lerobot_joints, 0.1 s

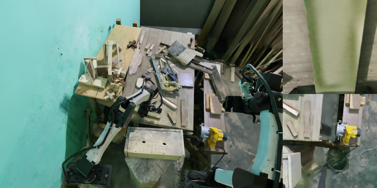R joints -14 77 99 -85 -5 -11, 271 -350 448, 47 -2 -88, -3 -100 0, 92. L joints -31 160 130 -62 -4 70, 440 50 33, 2 8 -100, -98 19 0, 68. Camera -125 42 1076, 56 3 -83, 7 -100 1
{"right_j1.pos": -14.2, "right_j2.pos": 77.1, "right_j3.pos": 98.7, "right_j4.pos": -84.6, "right_j5.pos": -5.2, "right_j6.pos": -10.7, "right_grip.pos": 100, "left_j1.pos": -31.2, "left_j2.pos": 160.3, "left_j3.pos": 130.2, "left_j4.pos": -61.7, "left_j5.pos": -3.8, "left_j6.pos": 69.8, "left_grip.pos": 74}

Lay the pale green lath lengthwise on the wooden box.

{"right_j1.pos": -14.2, "right_j2.pos": 77.1, "right_j3.pos": 98.7, "right_j4.pos": -84.6, "right_j5.pos": -5.2, "right_j6.pos": -10.7, "right_grip.pos": 100, "left_j1.pos": -31.2, "left_j2.pos": 160.3, "left_j3.pos": 130.2, "left_j4.pos": -61.7, "left_j5.pos": -3.8, "left_j6.pos": 69.8, "left_grip.pos": 70}
